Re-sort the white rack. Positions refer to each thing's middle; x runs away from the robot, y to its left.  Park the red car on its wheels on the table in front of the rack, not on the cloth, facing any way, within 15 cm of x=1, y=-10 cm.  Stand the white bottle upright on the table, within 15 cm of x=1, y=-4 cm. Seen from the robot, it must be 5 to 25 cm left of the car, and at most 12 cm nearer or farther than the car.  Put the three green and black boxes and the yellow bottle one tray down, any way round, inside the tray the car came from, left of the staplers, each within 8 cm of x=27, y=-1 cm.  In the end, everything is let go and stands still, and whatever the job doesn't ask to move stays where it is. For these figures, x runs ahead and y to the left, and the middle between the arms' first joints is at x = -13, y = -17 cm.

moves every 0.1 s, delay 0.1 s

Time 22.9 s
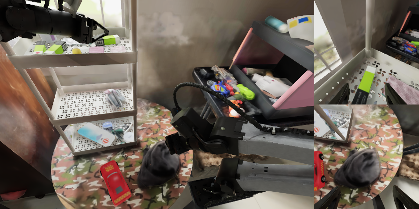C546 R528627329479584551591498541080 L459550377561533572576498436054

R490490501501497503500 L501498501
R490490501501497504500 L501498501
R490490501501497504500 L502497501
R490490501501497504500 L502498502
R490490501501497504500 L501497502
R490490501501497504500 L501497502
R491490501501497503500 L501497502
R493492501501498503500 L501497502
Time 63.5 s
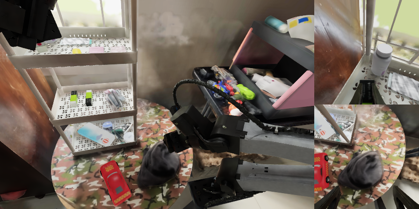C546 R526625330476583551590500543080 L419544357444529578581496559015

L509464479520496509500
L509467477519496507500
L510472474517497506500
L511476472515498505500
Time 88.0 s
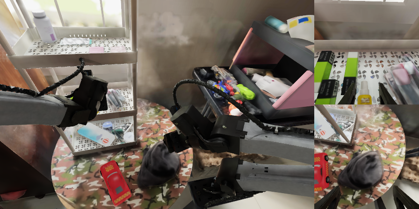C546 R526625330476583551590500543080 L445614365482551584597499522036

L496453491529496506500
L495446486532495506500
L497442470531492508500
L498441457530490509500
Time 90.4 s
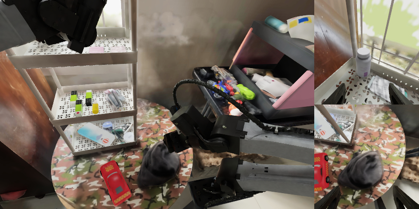C546 R526625330476583551590500543080 L428543366434524571572496569065

L488507506494499499500
L498504500495500502500
L501503496496501503500
L500502497497500502500
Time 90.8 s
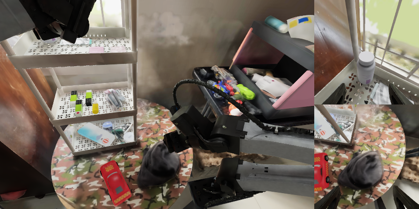C546 R526625330476583551590500543080 L425544367433528569571497570065

L499501497
L499501498
L499501498
L499501498
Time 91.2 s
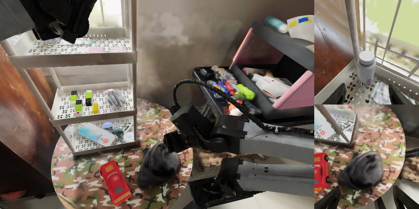C546 R526625330476583551590500543080 L425544367433528569571498570065

L500501498
hold
hold
hold
hold
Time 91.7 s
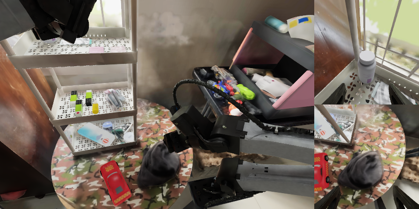C546 R526625330476583551590500543080 L425544367433528569571498570065

L495502506498501500500
L490503513498502497500
L483506520497502496500
L477507525496502496500
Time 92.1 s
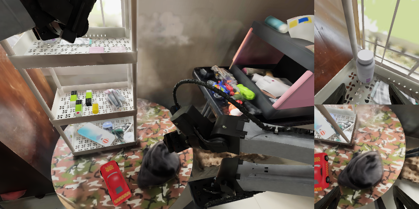C546 R526625330476583551590500543080 L424545369434531569572499569065

L476509524494501496500
L478510522493502497500
L484508517494502497500
L487507512495502498500
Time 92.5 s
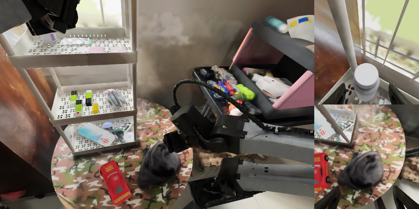C546 R526625330476583551590500543080 L416548376435537567571499570065

L491500504499502499500
L493494498501501499500
L495494496502501499495
L495493495502500499495
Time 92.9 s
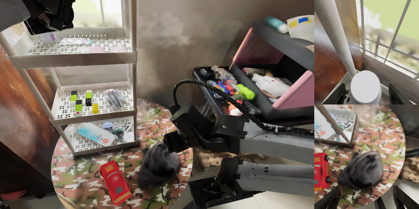C546 R526625330476583551590500543080 L415549378437539567572499569064

L494492495502500500492
L494492495502500500492
L494492495502500500492
L494492495502500500492
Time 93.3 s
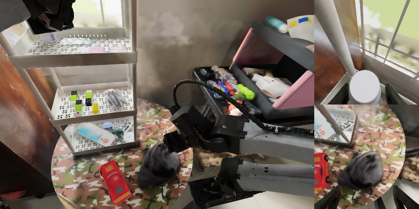C546 R526625330476583551590500543080 L416549378437539567572499569052

L494492495502500500492
L494492495502500500492
L495492495502500500492
L496493497502500500492
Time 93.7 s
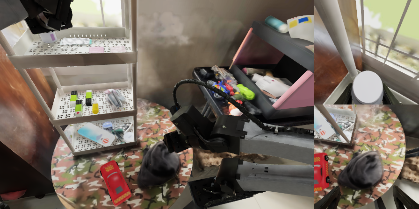C546 R526625330476583551590500543080 L414548377437539567573499569041

L498497499501500500492
L499499501501500500495
L500500501500500500495
L503493497504499502506
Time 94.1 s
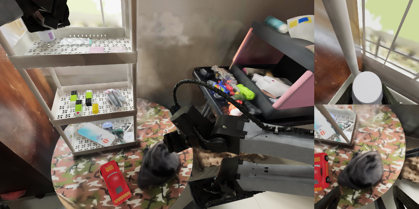C546 R526625330476583551590500543080 L414547377437538568573498569041

L506486493507498505500
L510480486510497508500
L513473479512496511500
L518470466513496512500
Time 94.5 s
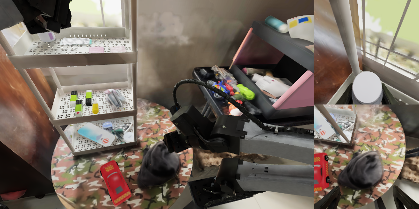C546 R526625330476583551590500543080 L417545374436532570573499568041

L519470455513495513500
L522472446512497513500
L523474441511498511500
L521475443510501508500
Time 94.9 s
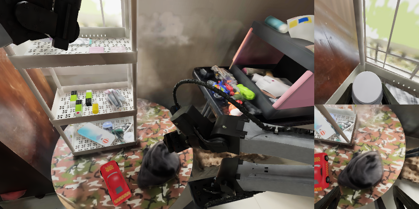C546 R526625330476583551590500543080 L426539358435517574576501565041

L519477445509503506500
L516483448508505504500
L516488449506508503500
L518502451505511500500
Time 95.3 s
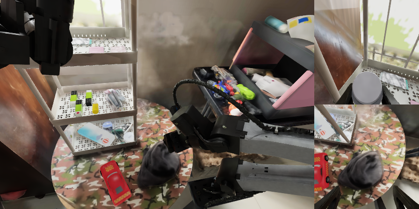C546 R526625330476583551590500543080 L432533340443508582582498557041

L521515452505514499500
L519535462503513499500
L517548472501511499500
L513560484501506497500
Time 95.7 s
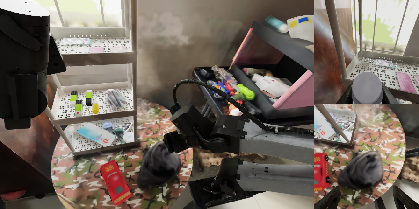C546 R526625330476583551590500543080 L438542326459506591591496541041

L512569490501504497500
L509579496499501497500
L508579500499500496500
L503577503499497494500
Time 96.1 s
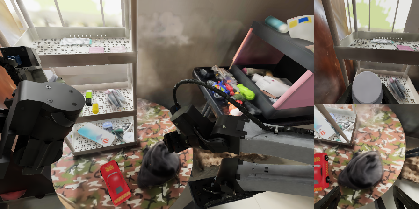C546 R526625330476583551590500543080 L440566324463509592593499537041

L499579503499496495500
L496579503498496494500
L493578502498495493500
L491578501497495492500
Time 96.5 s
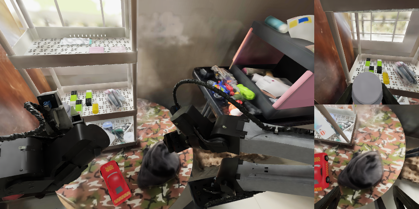C546 R526625330476583551590500543080 L439593324460513590591502541041

L490578499497495491500
L488578496496495490500
L487578495495494489500
L486577493494493489500
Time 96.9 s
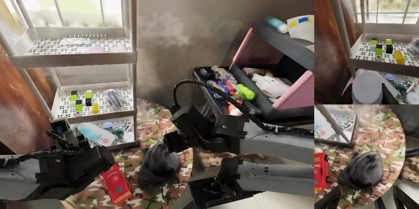C546 R526625330476583551590500543080 L434618323456522587589503545041

L484578491493492489500
L484576489493492489500
L483575488494491489500
L487569489496492490500
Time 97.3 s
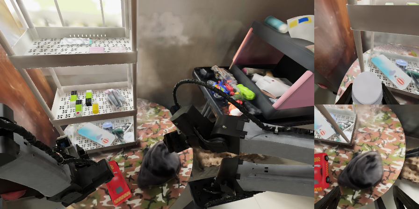C546 R526625330476583551590500543080 L429643320450533580586503552041

L489564491497493491500
L495554495499495493500
L498547498501496494500
L500539500501498497500
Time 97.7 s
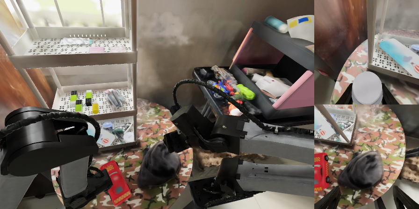C546 R526625330476583551590500543080 L426661317448540576583500556041

L499533499
L497526499
L495521497
L493515496
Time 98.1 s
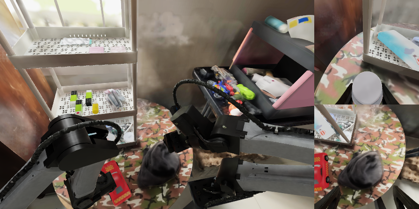C546 R526625330476583551590500543080 L429670319450541576582496557041

L492511496499498502500
L491505494499500505500
L491503493498501506500
L491503493498501507540
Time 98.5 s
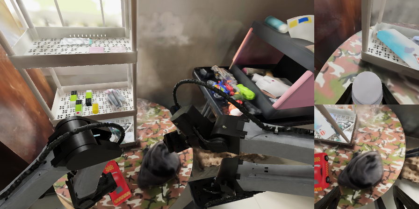C546 R526625330476583551590500543080 L429671319450540577582494557041

L490503493498500507540
L489503492497500507527
L489503492497500507506
L489503492497500507500
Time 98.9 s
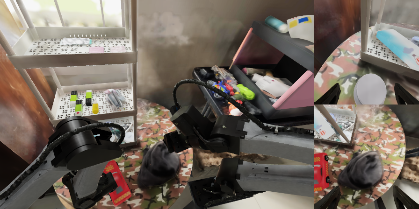C546 R526625330476583551590500543080 L430671320450540577582493557084

L489503492497500507500
L489503492497500507500
L489503492497500507500
L489503492497500507500
L490502493497500507500
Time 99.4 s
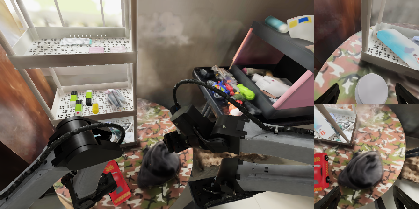C546 R526625330476583551590500543080 L428672319449540576582495557085

L493501495499500505500
L496499498500501503500
L498498499
L499498500
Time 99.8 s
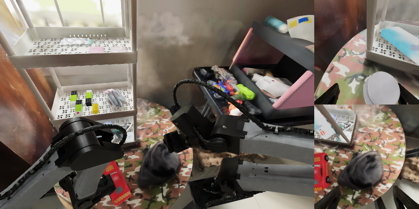C546 R526625330476583551590500543080 L427673318448540576582498557085

L498498499
L498498499
L498498499
L498498499
L498498499
L498498499
L498497500
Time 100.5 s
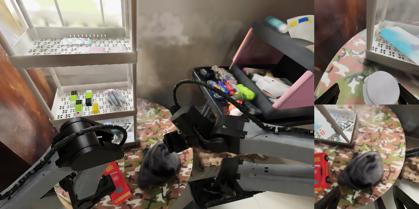C546 R526625330476583551590500543080 L427673318448540576582499557085

L499498500
L499498500
hold
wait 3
L502491500501499500500
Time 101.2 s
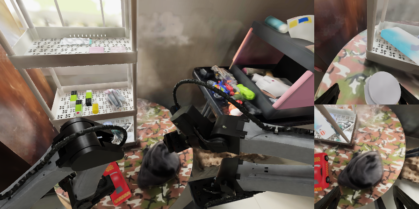C546 R526625330476583551590500543080 L427672317448539576582499557085

L504483500502499499500
L506473497
L506466496502499498500
L504460493502499500500
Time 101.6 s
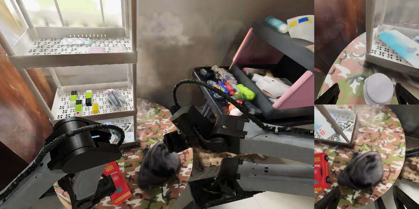C546 R526625330476583551590500543080 L429666317449539577583497556085

L500457491
L499457492502498503500
L498458493502498503500
L497465495502498503500
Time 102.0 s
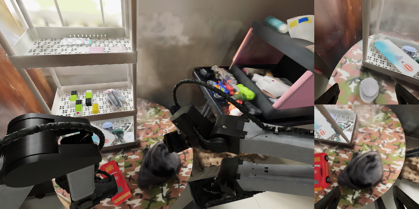C546 R526625330476583551590500543080 L431654315450537578583495556085

L496471496502498502500
L495483496500499503500
L494492496498499505500
L495497497498499504500
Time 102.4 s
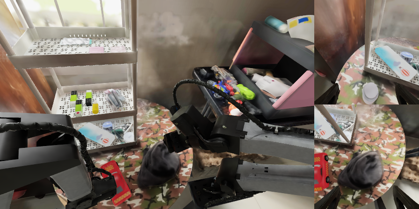C546 R526625330476583551590500543080 L430648314448535578583497556085

L497497498498499503500
L499498499
hold
hold
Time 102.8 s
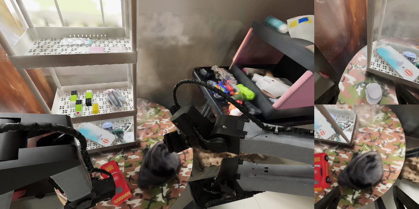C546 R526625330476583551590500543080 L429648314447534578583499556085

hold
hold
hold
hold
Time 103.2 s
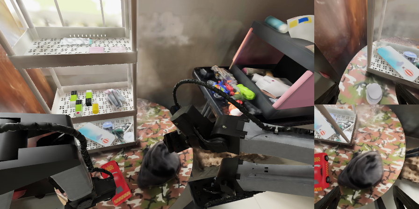C546 R526625330476583551590500543080 L429648314447534578583500556085

hold
hold
hold
hold
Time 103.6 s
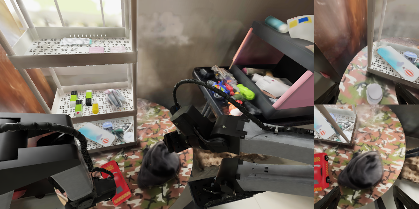C546 R526625330476583551590500543080 L429647314447534577582500557085

hold
hold
hold
hold
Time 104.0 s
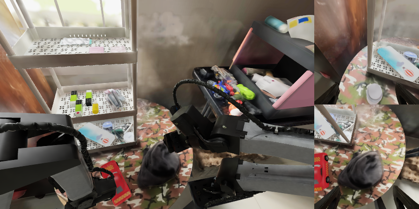C546 R526625330476583551590500543080 L429647314447534577582500557085

hold
hold
hold
hold
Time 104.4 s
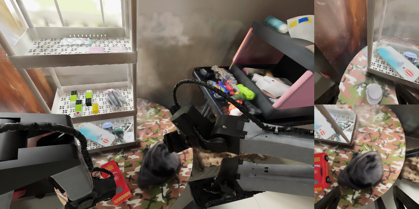C546 R526625330476583551590500543080 L429647314447534577582500557085

hold
hold
hold
hold
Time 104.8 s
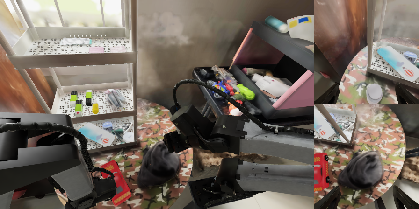C546 R526625330476583551590500543080 L429647314447534577582500557085

done
